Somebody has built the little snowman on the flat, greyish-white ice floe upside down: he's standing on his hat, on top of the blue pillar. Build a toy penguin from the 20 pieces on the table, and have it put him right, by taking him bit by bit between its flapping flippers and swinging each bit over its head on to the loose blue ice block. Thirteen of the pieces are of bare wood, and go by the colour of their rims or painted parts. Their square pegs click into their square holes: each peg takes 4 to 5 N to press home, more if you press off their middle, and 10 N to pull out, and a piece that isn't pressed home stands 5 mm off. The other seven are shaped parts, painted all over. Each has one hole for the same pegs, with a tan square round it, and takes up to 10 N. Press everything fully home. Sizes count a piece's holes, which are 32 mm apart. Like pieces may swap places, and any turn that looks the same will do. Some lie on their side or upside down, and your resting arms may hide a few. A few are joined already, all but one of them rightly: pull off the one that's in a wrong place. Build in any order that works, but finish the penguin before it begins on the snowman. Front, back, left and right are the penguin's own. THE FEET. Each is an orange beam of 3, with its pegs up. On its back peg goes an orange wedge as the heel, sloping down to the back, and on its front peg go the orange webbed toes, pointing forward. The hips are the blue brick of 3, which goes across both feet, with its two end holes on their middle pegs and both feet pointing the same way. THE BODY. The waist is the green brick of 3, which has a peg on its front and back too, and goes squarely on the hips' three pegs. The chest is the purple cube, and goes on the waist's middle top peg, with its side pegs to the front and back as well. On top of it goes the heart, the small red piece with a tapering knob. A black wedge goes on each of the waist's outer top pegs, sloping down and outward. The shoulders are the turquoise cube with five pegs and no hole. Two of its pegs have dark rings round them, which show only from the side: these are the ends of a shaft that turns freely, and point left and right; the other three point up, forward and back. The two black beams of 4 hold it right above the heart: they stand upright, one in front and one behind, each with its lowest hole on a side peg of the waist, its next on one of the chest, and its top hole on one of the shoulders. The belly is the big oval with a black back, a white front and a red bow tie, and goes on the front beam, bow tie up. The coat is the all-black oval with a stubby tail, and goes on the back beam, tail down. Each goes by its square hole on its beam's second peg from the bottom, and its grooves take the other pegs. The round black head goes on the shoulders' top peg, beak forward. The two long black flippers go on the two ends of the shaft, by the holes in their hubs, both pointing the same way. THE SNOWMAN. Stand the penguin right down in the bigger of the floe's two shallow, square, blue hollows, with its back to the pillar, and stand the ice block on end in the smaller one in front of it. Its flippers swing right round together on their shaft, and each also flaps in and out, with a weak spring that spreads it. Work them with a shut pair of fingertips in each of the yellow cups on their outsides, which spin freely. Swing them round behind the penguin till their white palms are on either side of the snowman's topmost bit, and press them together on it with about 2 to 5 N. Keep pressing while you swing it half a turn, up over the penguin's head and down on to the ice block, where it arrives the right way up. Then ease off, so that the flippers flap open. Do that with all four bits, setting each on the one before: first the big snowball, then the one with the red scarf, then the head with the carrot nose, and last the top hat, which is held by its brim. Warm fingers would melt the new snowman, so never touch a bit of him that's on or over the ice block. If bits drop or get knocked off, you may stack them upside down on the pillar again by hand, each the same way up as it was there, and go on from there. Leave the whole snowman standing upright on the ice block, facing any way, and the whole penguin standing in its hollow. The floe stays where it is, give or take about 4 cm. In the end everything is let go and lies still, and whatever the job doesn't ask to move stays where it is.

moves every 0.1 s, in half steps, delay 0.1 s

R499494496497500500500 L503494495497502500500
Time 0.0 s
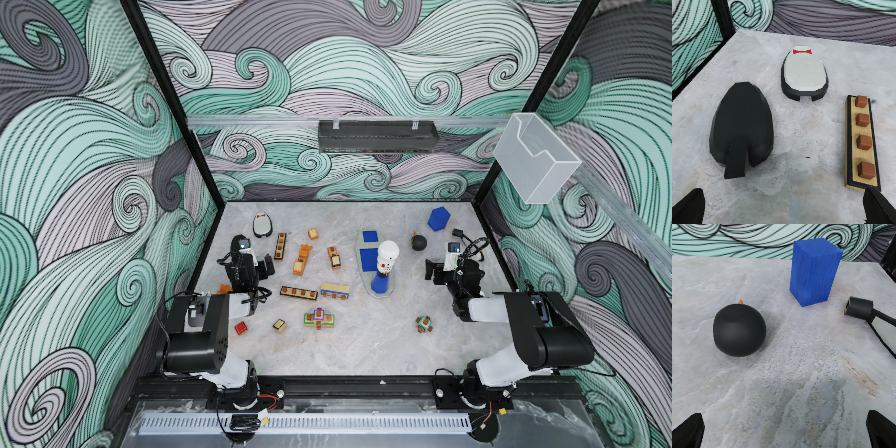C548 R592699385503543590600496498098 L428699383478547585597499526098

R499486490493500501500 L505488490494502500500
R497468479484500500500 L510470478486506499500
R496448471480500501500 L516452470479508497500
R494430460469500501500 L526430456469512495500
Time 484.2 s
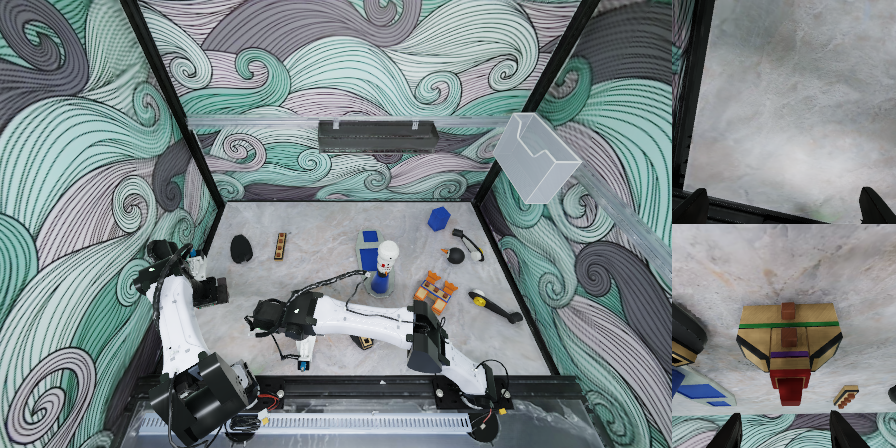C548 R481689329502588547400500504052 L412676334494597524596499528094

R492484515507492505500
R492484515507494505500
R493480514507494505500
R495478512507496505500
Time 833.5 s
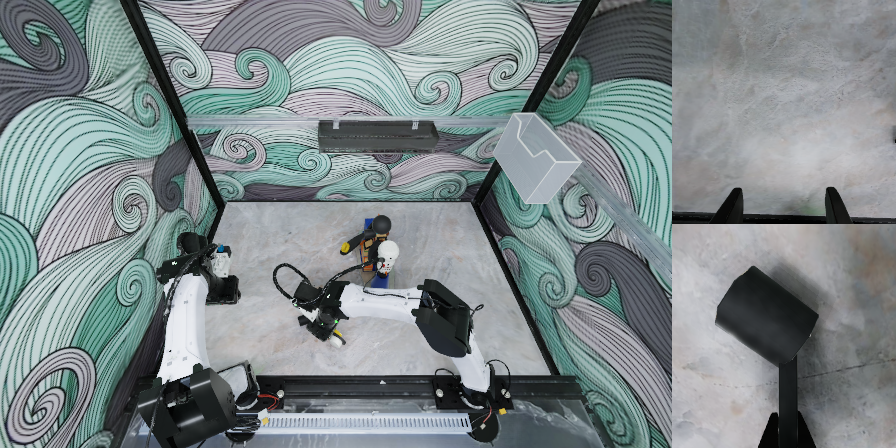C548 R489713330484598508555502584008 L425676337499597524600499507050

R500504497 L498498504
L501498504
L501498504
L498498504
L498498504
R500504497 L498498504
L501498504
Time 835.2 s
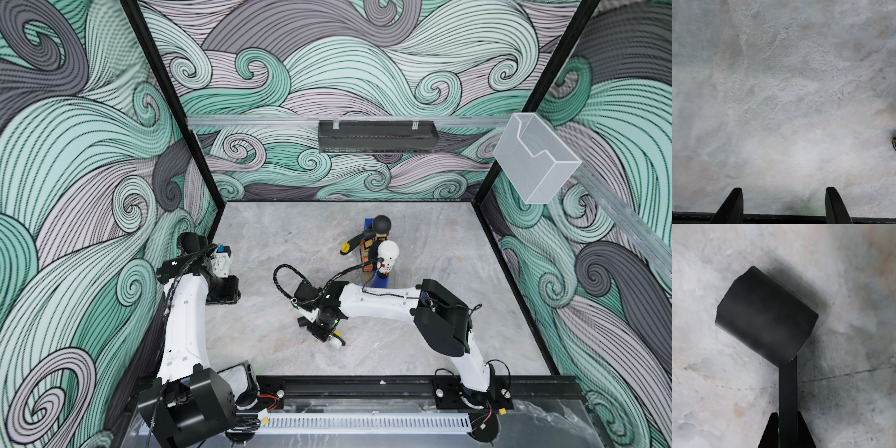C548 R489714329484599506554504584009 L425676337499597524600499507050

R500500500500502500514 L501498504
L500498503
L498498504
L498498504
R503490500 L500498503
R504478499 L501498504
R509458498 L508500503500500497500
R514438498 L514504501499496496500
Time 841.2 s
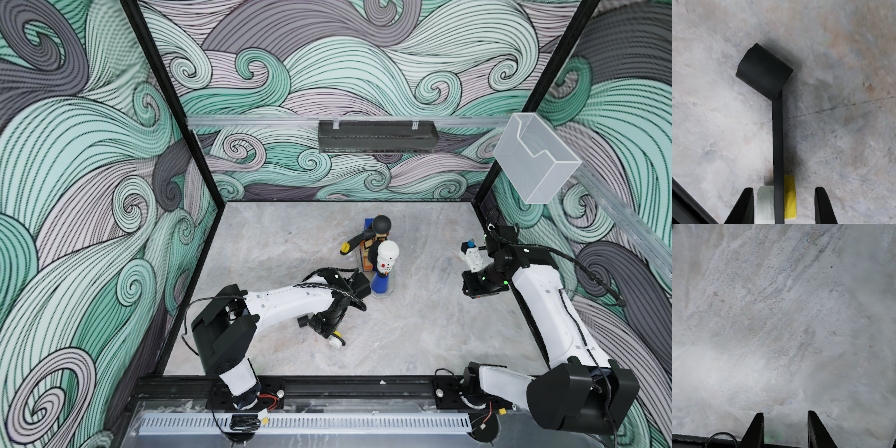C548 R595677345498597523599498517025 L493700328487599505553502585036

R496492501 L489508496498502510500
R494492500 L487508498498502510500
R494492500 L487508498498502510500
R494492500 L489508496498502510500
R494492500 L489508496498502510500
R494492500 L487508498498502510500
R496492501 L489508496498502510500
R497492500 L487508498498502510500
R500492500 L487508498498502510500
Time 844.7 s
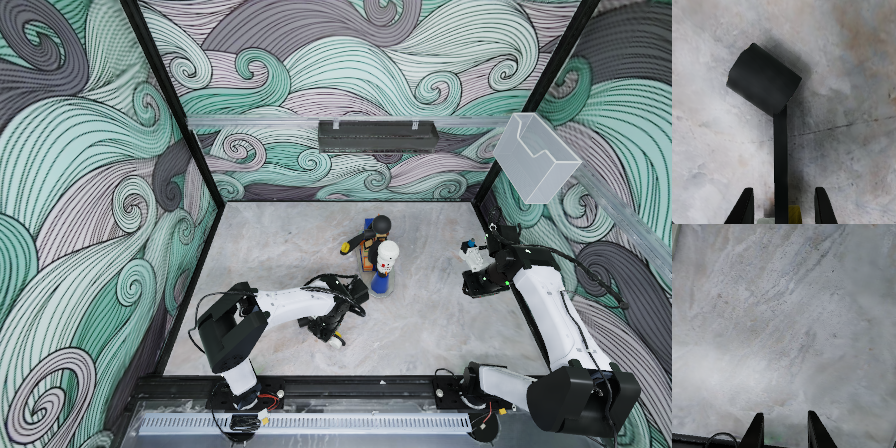C548 R595676345497597524598499518025 L491708328485599505553504585036

L487526500
L487526500
L486528499
L486522499
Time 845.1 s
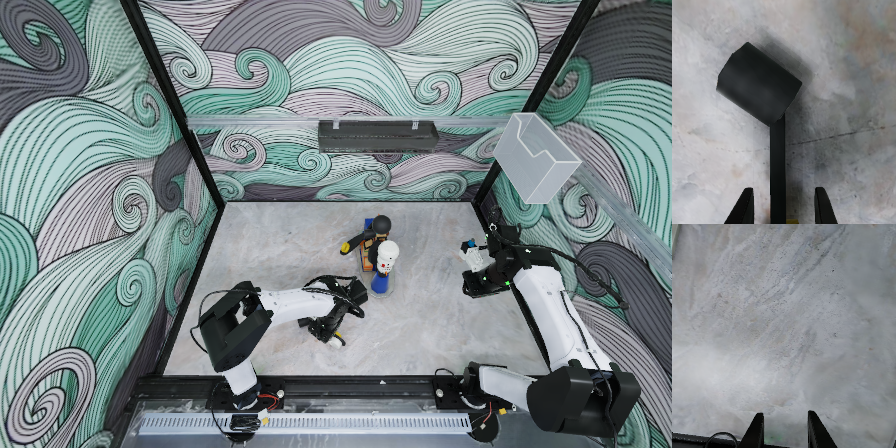C548 R595676345497597524598499518025 L491710328485599506552503585036

L486516499
L487510500
L486510499
L487508498
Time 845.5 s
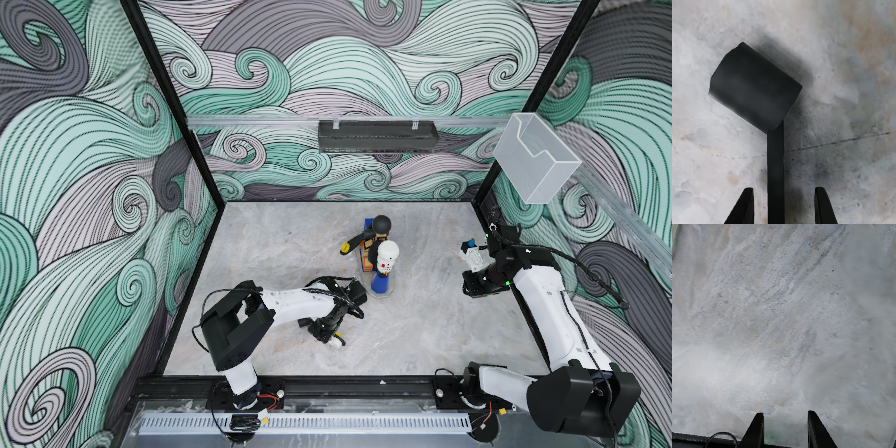C548 R595676345497597524598499518025 L491712329486599506552503585036

L489508496
L489506496
L489506496
L489506496
L489506496
L489506496
L489506496
L489506496
L490506498
L493504498
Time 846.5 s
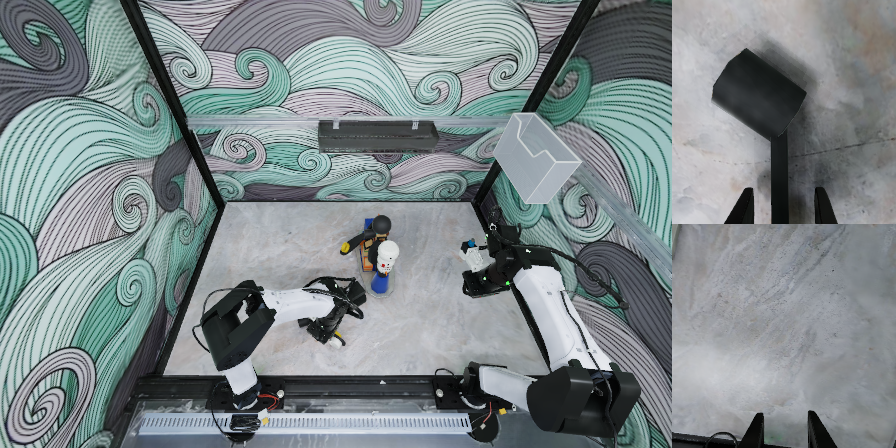C548 R595676345497597524598499518025 L490712329484599505553504585036

hold
hold
hold
L499500498500500500464
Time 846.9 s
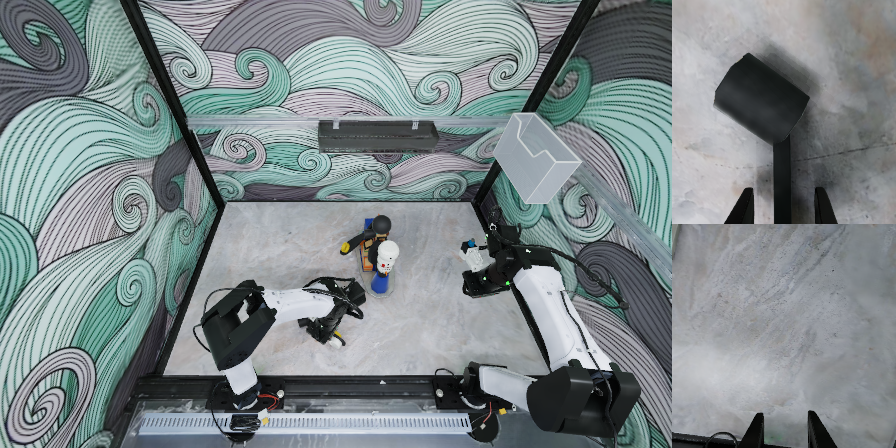C548 R595676345497597524598499518025 L489713329484599505553504585036

L499500498500500500464
L500500500500500500486
L500498500500500500493
L500498500500500500493
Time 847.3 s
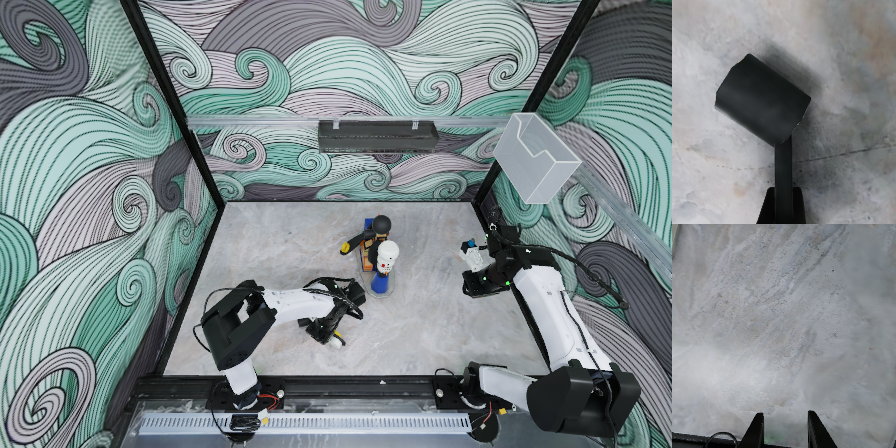C548 R595676345497597524598499518025 L489713328483598505553505585008

L500498500500500500493
L500486500
L500474500
L501458502500502497493
L504442502
L508436503502510490493
L510438502504516486493
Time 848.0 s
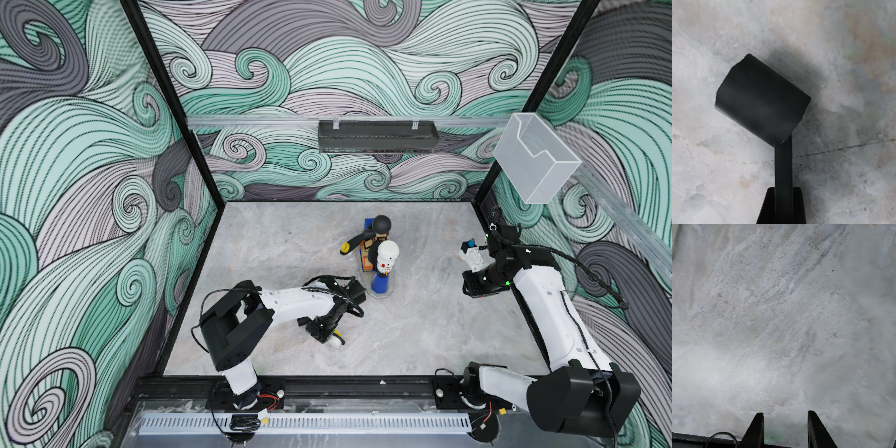C548 R595676345497597524598499518025 L489710329483598505554505584008

L511446501504528480493
L517452501503536476493
L521458500505542472493
L526466499505546469493
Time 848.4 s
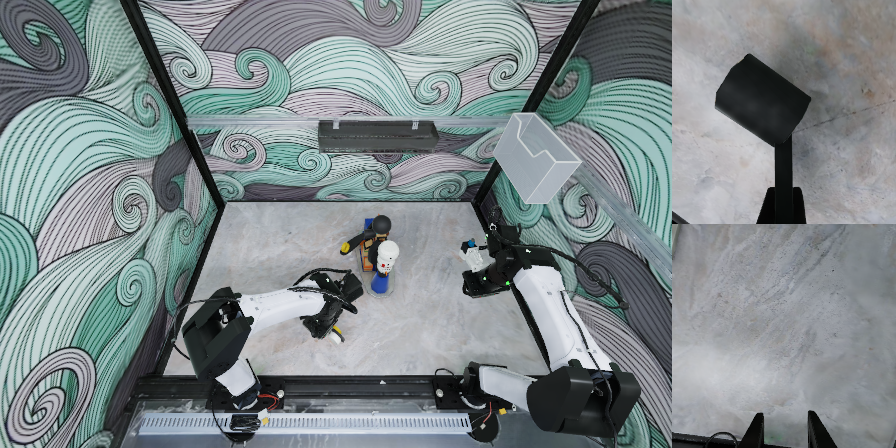C548 R595676345497597524598499518025 L490702329492599509564498577008

R492500499504500499500 L530468501509548468493
R485498497507500496500 L535466504512550465493
R468496493516500491500 L539462506517552464493
R455498491522500486500 L542460509520552465493
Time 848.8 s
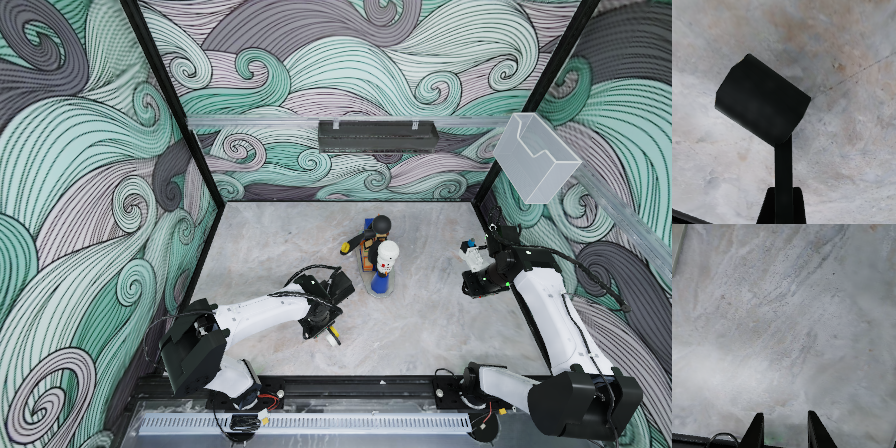C548 R593675345497596527598498519025 L490699329505599513578488561008

R441500487531502484507 L543460510522552465493
R437498491539508484507 L545460512524552466493
R436496497546514489508 L545458512527552466493
R439492503551520495500 L546454513529550467493
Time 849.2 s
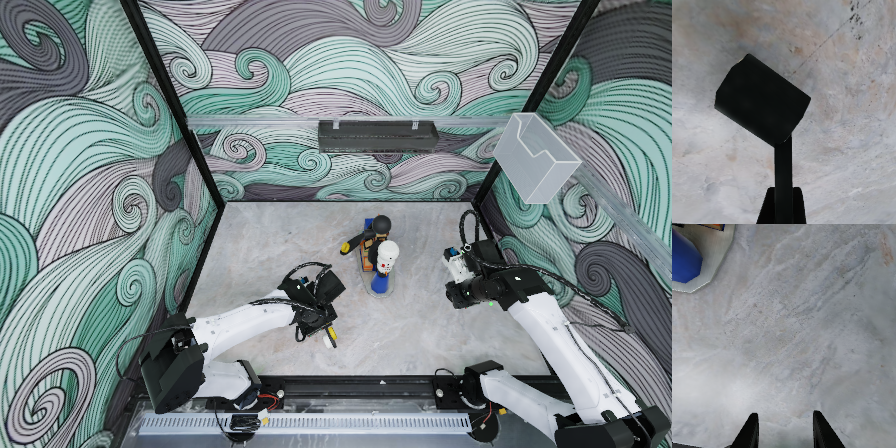C548 R580674340498591541595489528032 L492696328520597517588475540008

R444488509554524504505 L546452513532550467493
R444484512556526513500 L546450513535550467493
R446482515555528521505 L546450513538550467493
R444478514555528527500 L547448515539550469493
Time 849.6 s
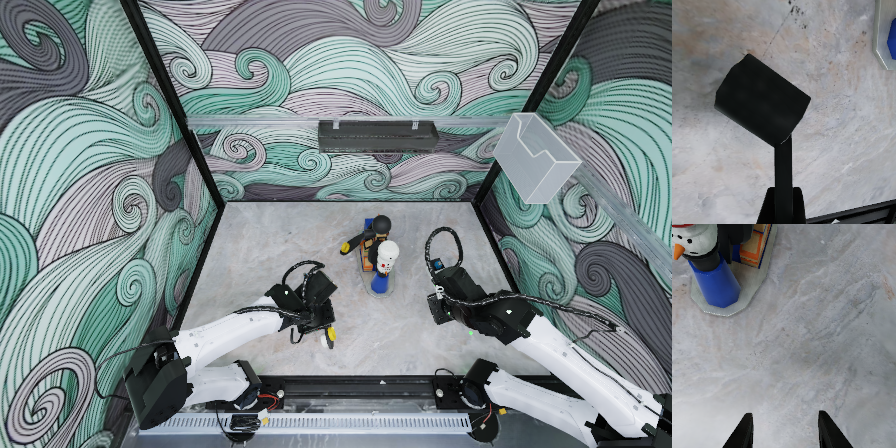C548 R567673336495579561595485528039 L494693329533592522591463516008

R444476514553526534505 L549444513542548469493
R442474516552524539500 L550442515545548469493
R444472514548522546505 L550440515546548468493
R442472513546520550500 L548438516548546469493
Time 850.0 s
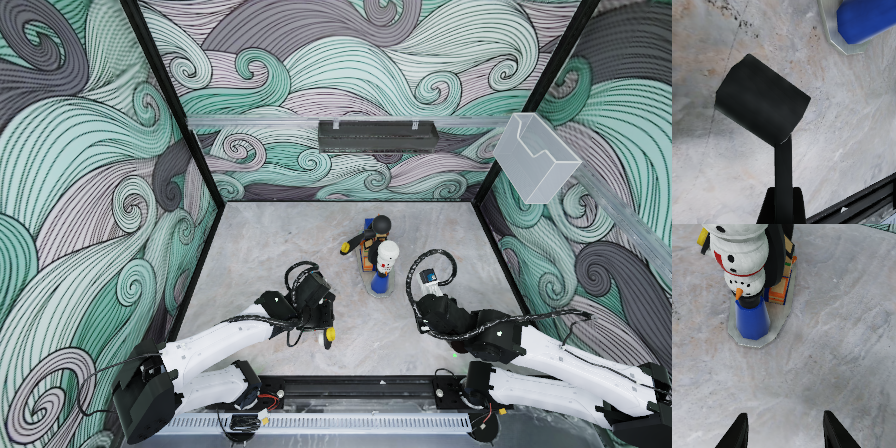C548 R556672335487564575597492524045 L495691329545585527589456491008

R440466510541518554505 L548434516550546470493
R440466507537516558500 L548432516553544470493
R439466505531514560500 L548430516555544468493
R440468504528512563500 L548428516556542470493
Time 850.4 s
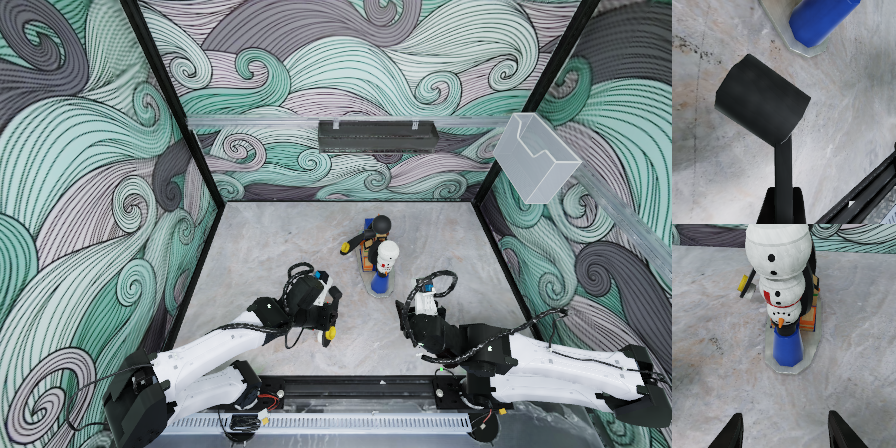C548 R546670333475548584597511523050 L498689330556577531582454466008

R440468501524512564500 L547424515559542470493
R439470500521510564500 L547420515560542472493
R439470497517508565500 L546418513562540470493
R442470497512506566500 L546418513563538472493
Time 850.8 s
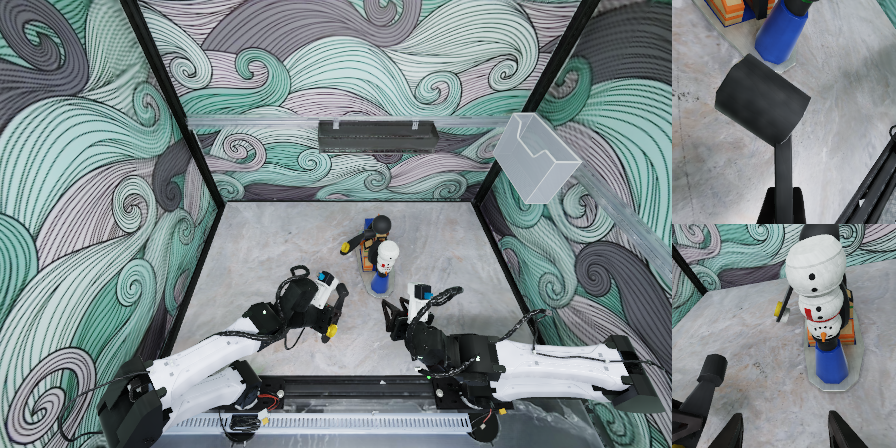C548 R537668332465534587592531525050 L500687331564569534573458446008

R448470500510506563500 L546422513560536472493
R453470504506504559500 L546422513559534473493
R471476504504506544500 L540424513546526474493
R481480511503504534500 L543434513537520476493
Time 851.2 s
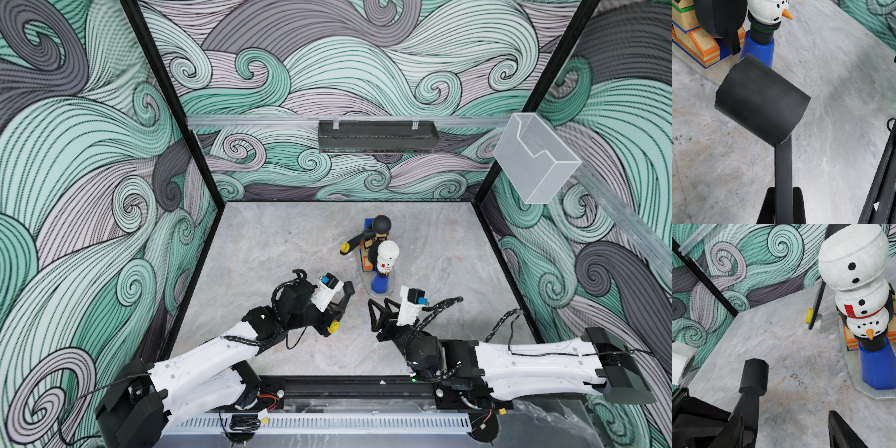C548 R527667332458521588581552527050 L503684332573557537561470427008

R487488516504504526500 L544444515529516478493
R487500519502504517500 L546452513524514479493
R489506518500502513505 L543452510521512479493
R491506513501502510500 L540450510520510477493
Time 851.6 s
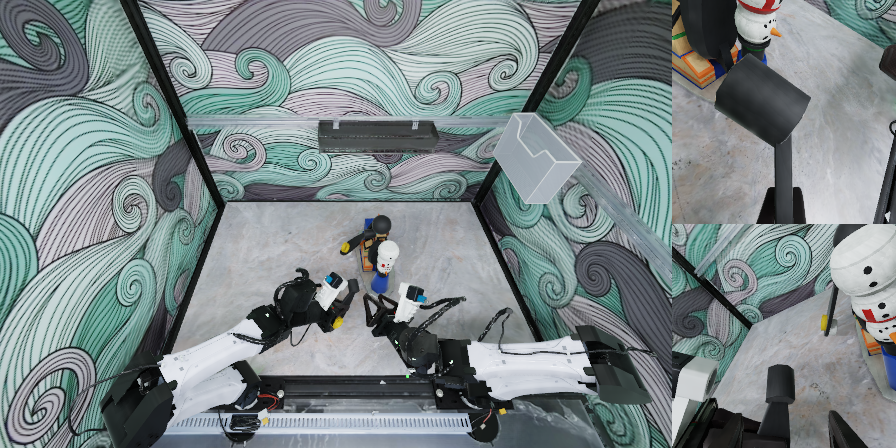C548 R524665334456515589575560526051 L505684334575554538558474423008

R492504515501500507500 L541450507519510479493
R492504515 L539452508517508480493
R495504515 L538452507516508481493
R495502510 L533448508517508480493
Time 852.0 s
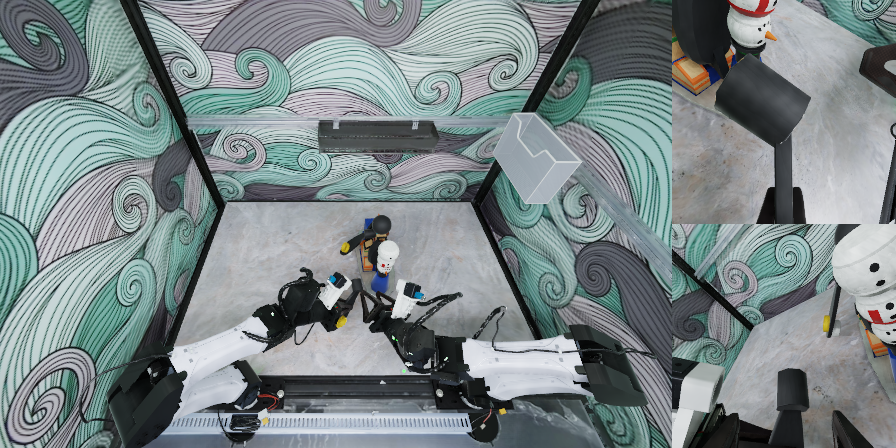C548 R522666336456515589574562526054 L508685335576553538556475421008

R495500504 L529444506517506480493
L528442505517506480493
L525442505517506480493
L525444505516506481493
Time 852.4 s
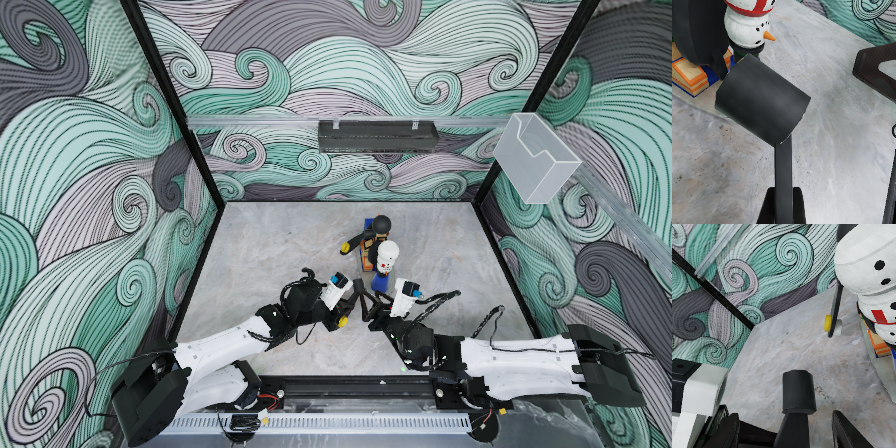C548 R522666337456515588574562526054 L509686336576552538556475421008

L525444505516506481493
L524446503516506481493
L524446503516506481493
R504502502 L524446503516506481493
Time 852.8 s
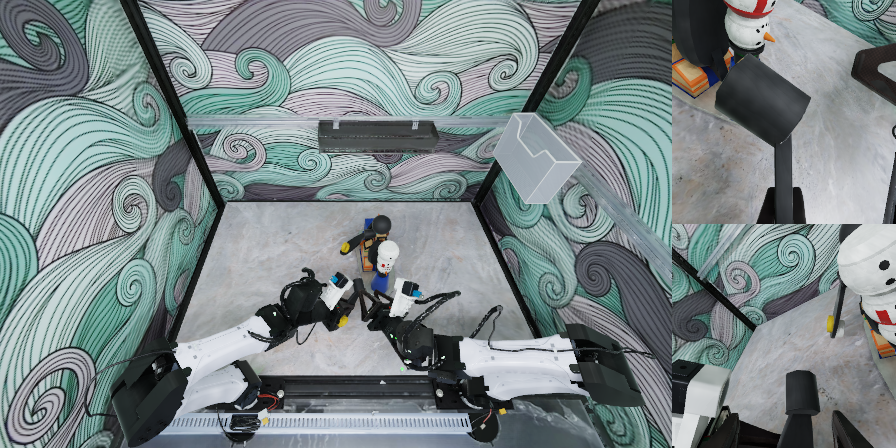C548 R521665337455514588573563527054 L509686336576552538556475421008

R506506500 L524446503516506481493
R506508500 L524446503514508483493
R506508500 L521450503513506484493
R507510502 L520452504513506484493
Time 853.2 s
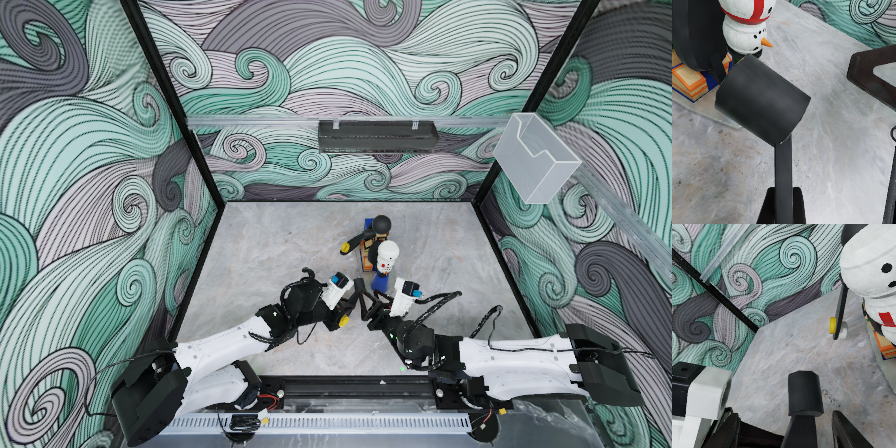C548 R521665337455513588572564527054 L509685336577551539556476421008

R506510500 L520452504513506484493
R506510500 L520452504513506484493
R506510500 L520452504513506484493
R507510502 L518452503513506484493
R507510502 L518456503511506485493
R506510500 L515460503509504487493
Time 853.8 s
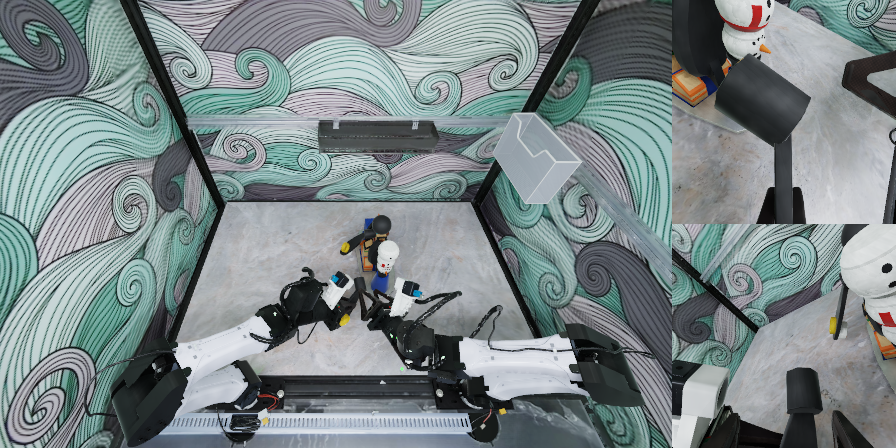C548 R521665337455513588572564527054 L510684336578549539555476420008

R506510500 L514462501508504488493
R506510500 L514462501508504488493
R507510502 L514462501508504488493
R506510500 L514464501508504488493
R506510500 L514462501508504488493
R506510500 L514462501508504488493
R507510502 L514462501508504488493
R507510502 L514464501508504488493
R506508500 L514462501508504488493
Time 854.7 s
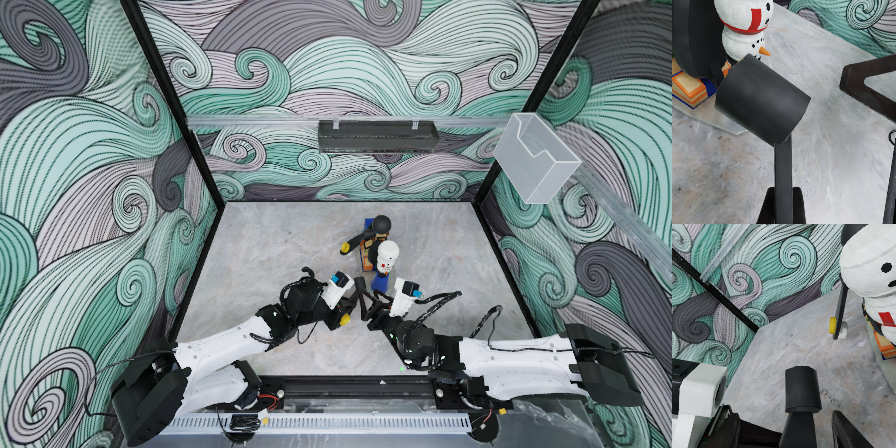C548 R521665337455513588572564527054 L510683336578549539555476420008

R506506500 L514466501506504489493
R506506500 L513468500506504489493
R506506500 L511468501506504489493
R506506500 L511468501506504489493
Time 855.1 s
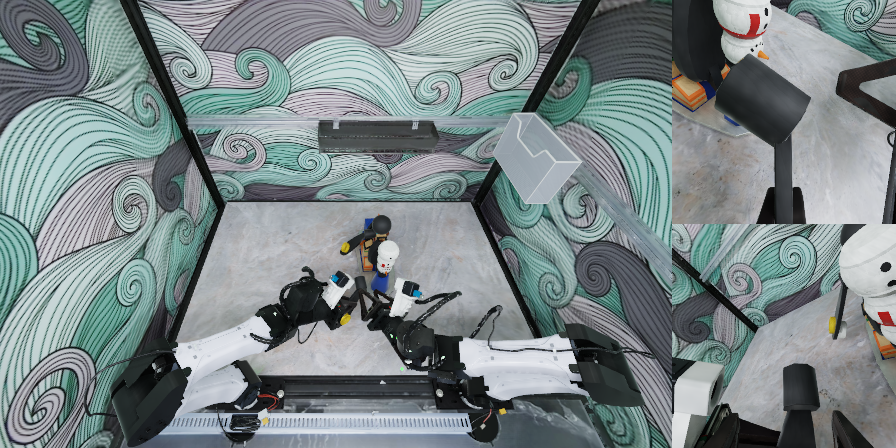C548 R521665337455513588572564527054 L510683336579548539555476420008

R506506500 L511470501505504490493
R506508500 L508470501506504492493
R506506500 L508472501506502492493
R506508500 L510472502506502492493
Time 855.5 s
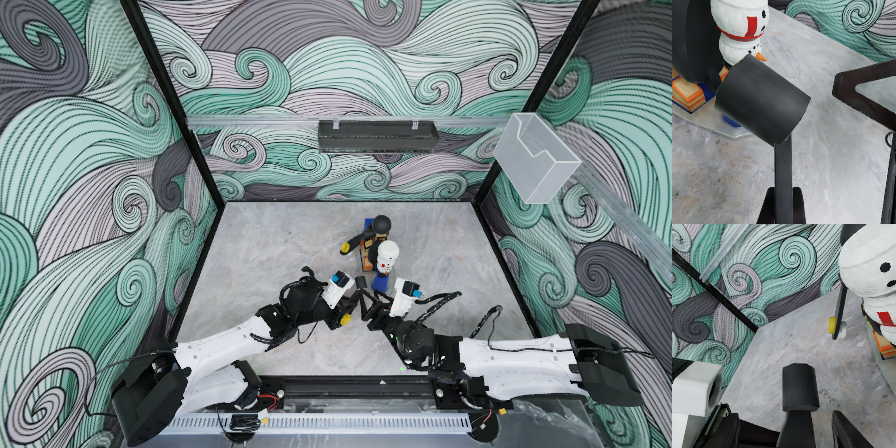C548 R521665337455513588572564527054 L511683336579547539554476419008

R506506500 L510472502506502492493
R507506502 L510472502506502492493
R505506503 L510472502506502492493
R506508500 L510472502506502492493
R504508499 L508474503506502492493
R506506500 L507476502505502493493
R504506502 L507474502503502492493
R504506502 L510470502505504490493
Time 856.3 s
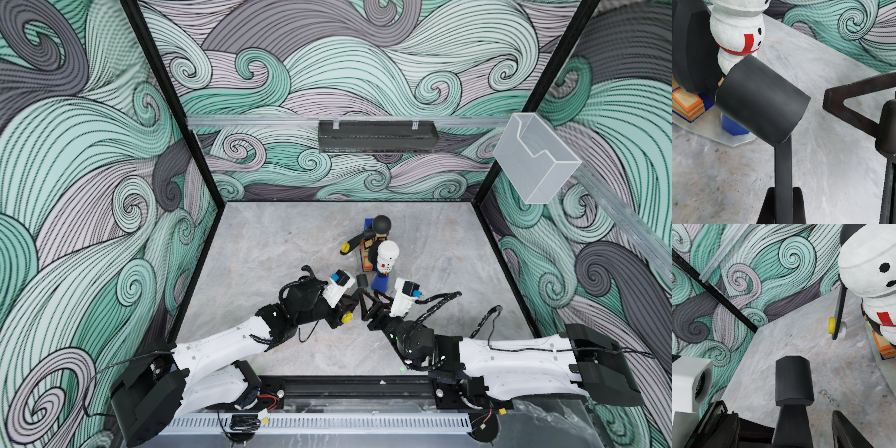C548 R521665337455513588572564527054 L512680336581544539553476418008

R506506500 L508474501503502492493
R506506500 L506480500503502495493
R504506499 L500494500
R504506499 L499504498498500501493
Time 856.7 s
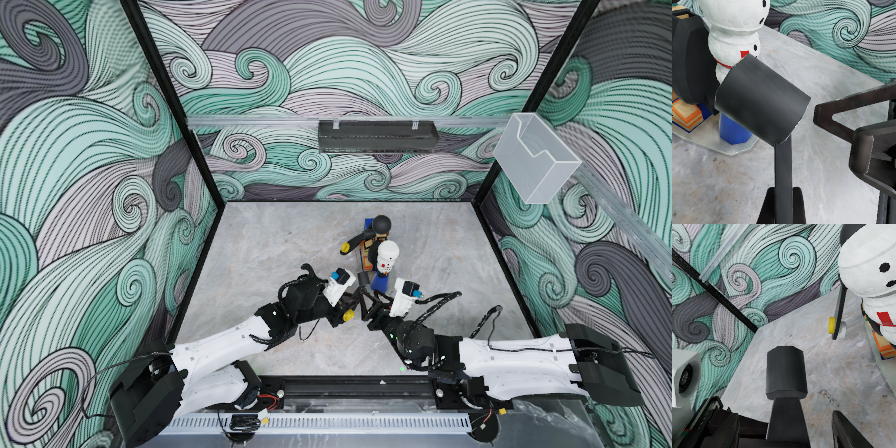C548 R521665337455513588572564527054 L513677336582541539551477417008

R506506500 L496512498497500503493
R505506503 L495516497495500504493
R504506502 L496516498495500504493
R504506499 L495516497495500504493
R504506499 L496516498495500504493
R506506500 L496516498495500504493
R505506503 L495516497495500504493
R504506502 L495516497495500504493
R506506500 L495516497495500504493
R504506499 L496516498495498504493
R506506500 L496516498495498504493
R504506502 L496516498495500504493
R506506500 L496516498495500504493
R506506500 L496516498495500504493
R506506500 L495516497
R506506500 L493522495494500505493
R504506499 L492528494492500507493
R504506499 L492528494492500507493
R504506502 L493528492492500507493
R505506503 L492526494492500507493
R506506500 L495520497494500505493
R504506499 L497514497497500503493
R504506499 L497512497
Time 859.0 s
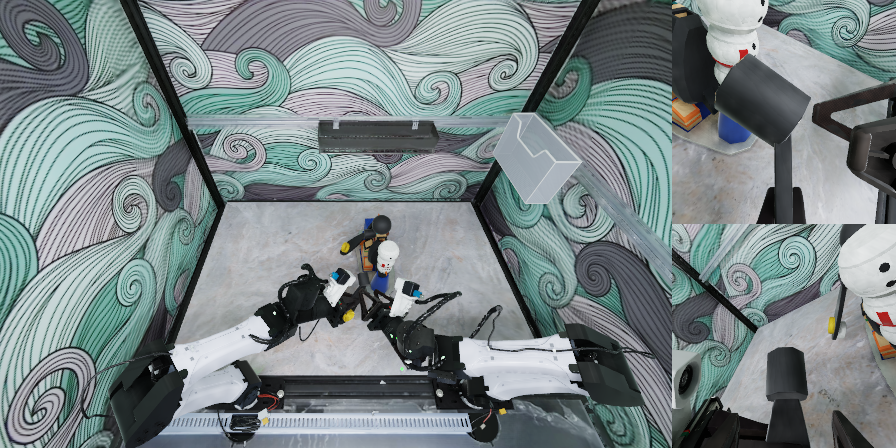C548 R521665337455513589572564527054 L513678336582541539551476417008

R504506502 L497512497
R505506503 L496512498
R504506502 L496512498
R503506500 L496512498
R503506500 L497512497
R504506502 L497512497
R504506502 L496512498
R503506500 L496512498
R503506500 L496512498
R503506500 L497512497
R503506500 L497512497
R503506500 L497512497
R501504507 L496512498
R496502514502502499500 L496512498
R493500519 L496512498
R489496520503500500500 L497512497
R486486517 L497512497
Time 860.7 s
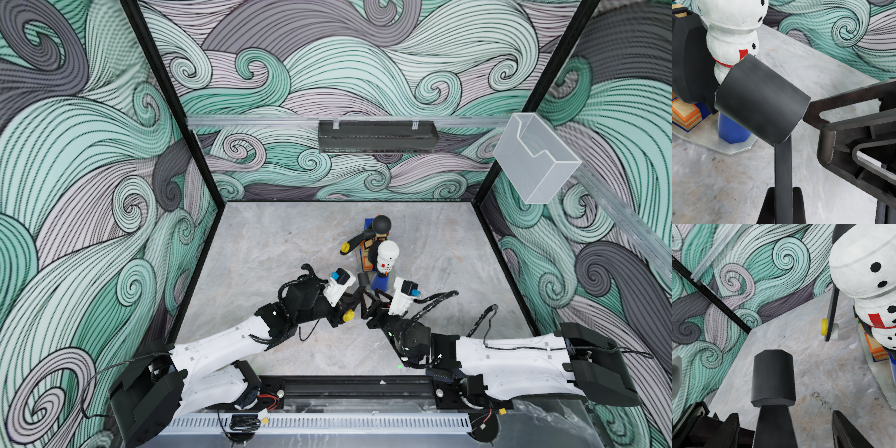C548 R522667340458514590575561525054 L513678336582541539551476417008

R483482514504496505500 L497512497
R481478514504496505500 L497512497
R479478516504496505500 L497512497
R481476514502496506500 L499510498
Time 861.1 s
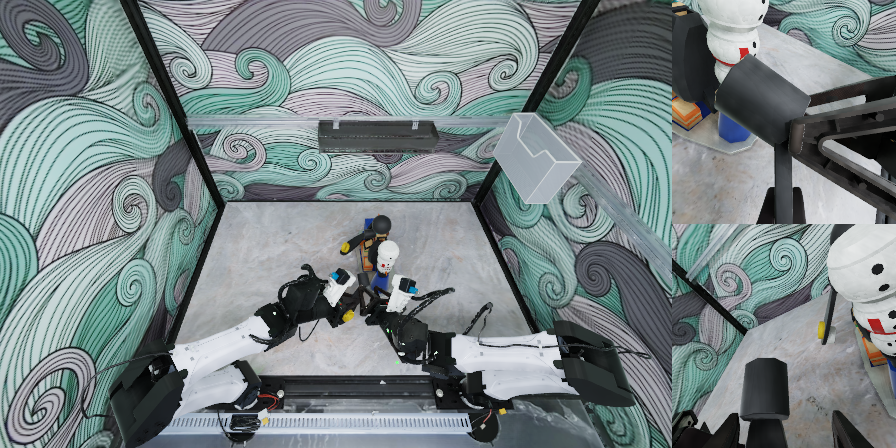C548 R522668342459514590576560525055 L512678336582542539551476417008

R482474510504496507500 L499508498
R484474506502496509500 L499508498
R484474503502496509500 L499508498
R484476500501496507500 L499508498
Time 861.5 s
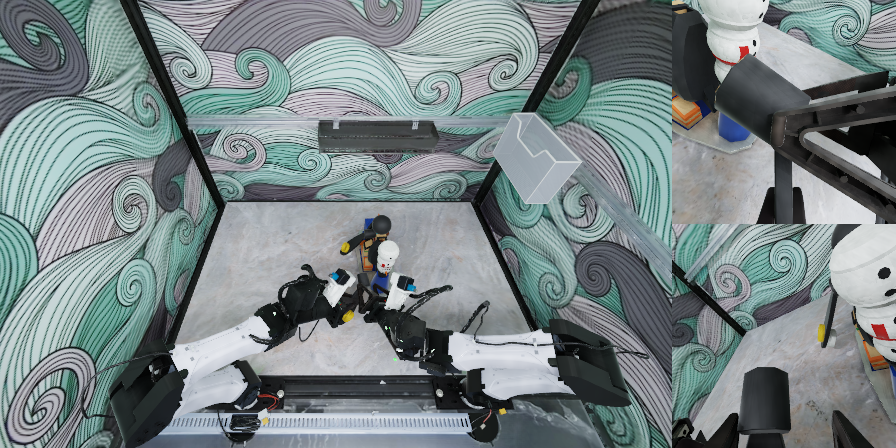C548 R521668343460514590577559525055 L512678336582542539551476417008

R486474502501496507500 L499508498
R486476502501496507500 L499506498
R487478500501496507500 L500504500
R487480500502496506500
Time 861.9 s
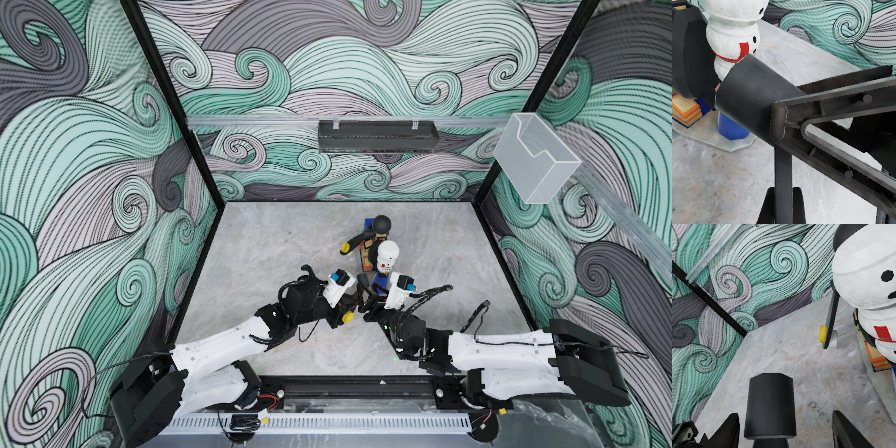C548 R521668344460514590576560525055 L512679336582542539551476418008

R487480500502496506500
R487480500501496507500
R487482500501496507500
R487482500501496507500
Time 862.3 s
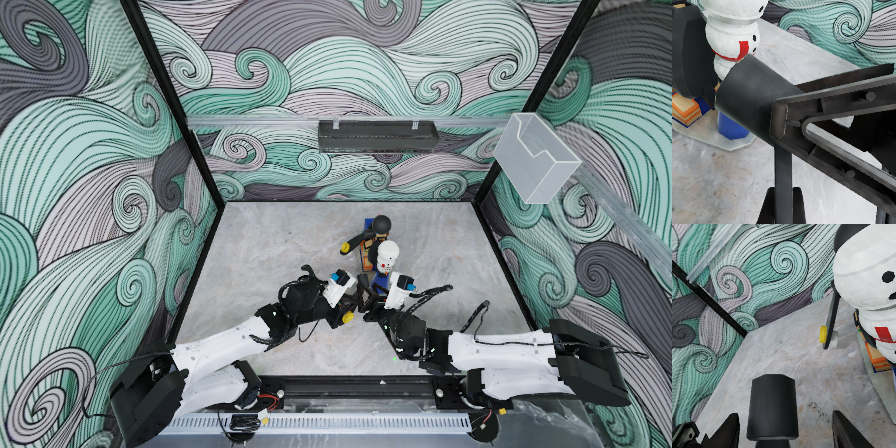C548 R521668344460513590576559525055 L512679336582543538551476418008

R487480500501496507500
R487480500501496507500
R487480500500496506500
R487480500501496507500
R487482500500496506500
R485484505500496506500
R482488510500496506500
R481488511499496508500
R479488513499494508500
R476484512499494511500
R478482511500494513500
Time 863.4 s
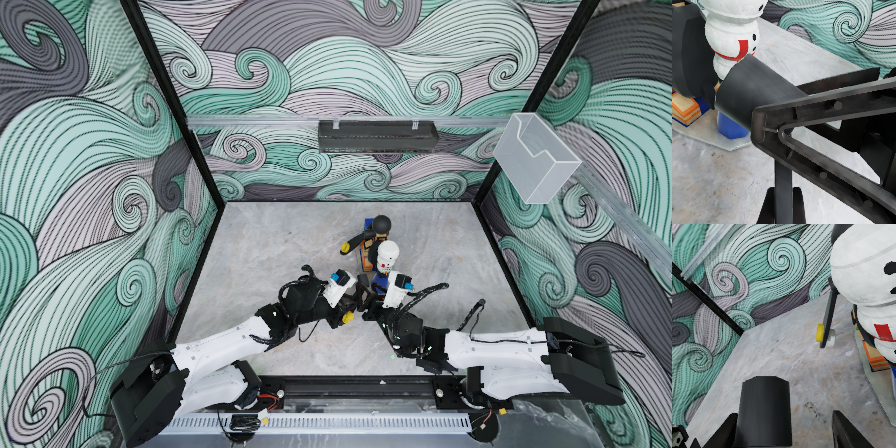C548 R520670345460515590577559524055 L512679336582543538551476418008

R480480507499494511500
R483478504499494511500
R484476503501496510500
R484476500501496510500
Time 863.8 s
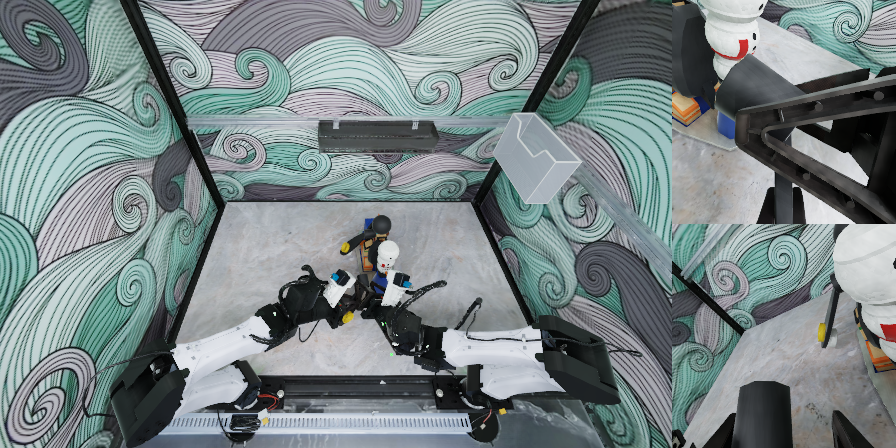C548 R519670346459515590577559525055 L512679336582543538551476418008

R484476500501496510500
R484476500501496510500
R486476502501496510500
R486476502501496510500
R484476500501496510500
R484476500501496510500
R484476500501496510500
R486476502501496510500
R486478502501496510500
R487482500501496510500
R490486501499498508500
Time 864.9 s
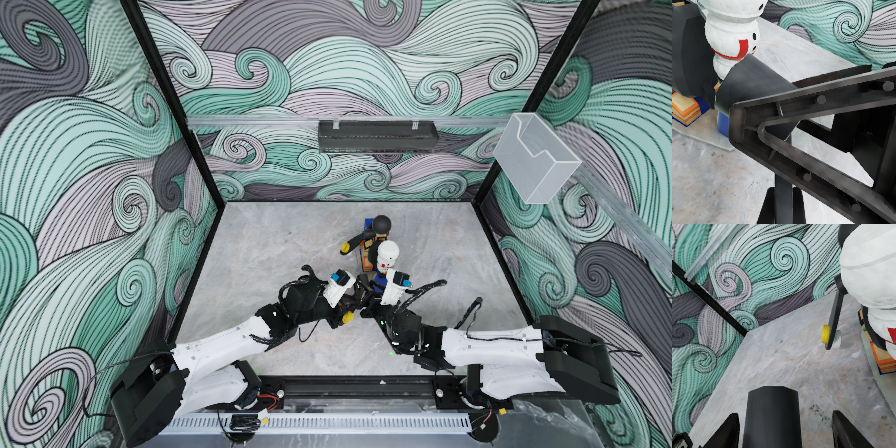C548 R519669346459514590576560525055 L512679336582543538551476418008

R490488501501498507500
R490488501500498506500
R490488501500498506500
R492486499500498506500
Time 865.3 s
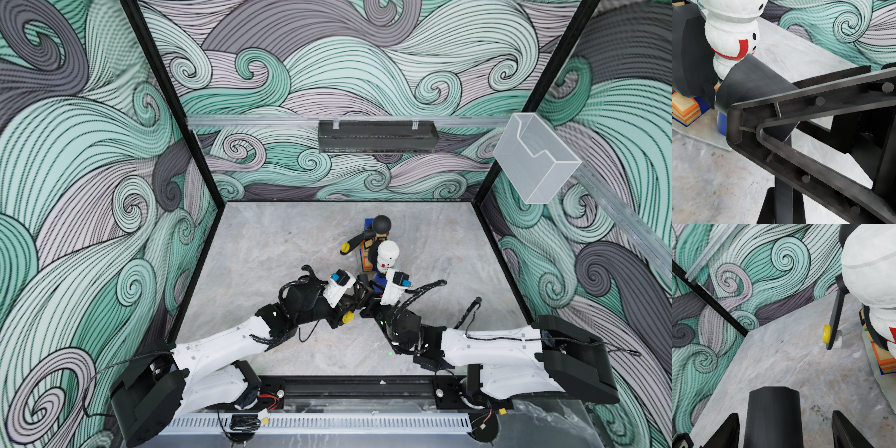C548 R519669346459514590576560526055 L512679336582543538551476418008

R493488501500498506500
R493488501500498506500
R493488501500498506500
R492488499500498506500
R493488501500498506500
R494490500500498506500
R494492500
R494492500
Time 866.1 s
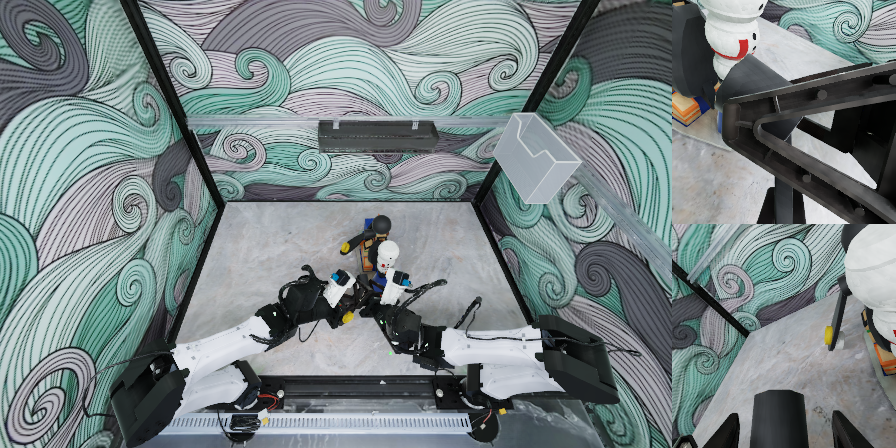C548 R518668347458513590575561526055 L512679336582543538551476418008

R494492500
R494492500
R494492500
R494492500
R497494500
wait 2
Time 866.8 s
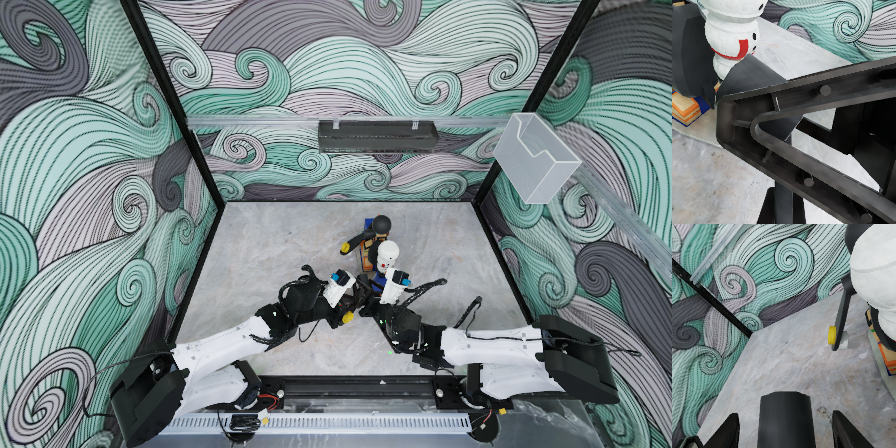C548 R518667347458513590574562526055 L512679336582543538551476418008

hold
R500498500500500500460
R500498500500500500460
R500498500500500500465
R500498500500500500473
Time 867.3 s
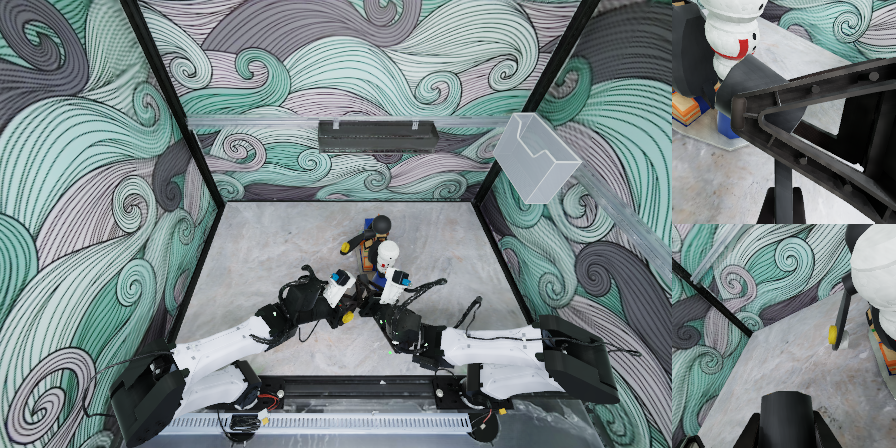C548 R517667346457513590574562526029 L512679336582543538551476418008

R500498500500500500473
R500498500500500500473
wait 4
L500500500500500500518
L500500500500500500518
L500500500500500500514
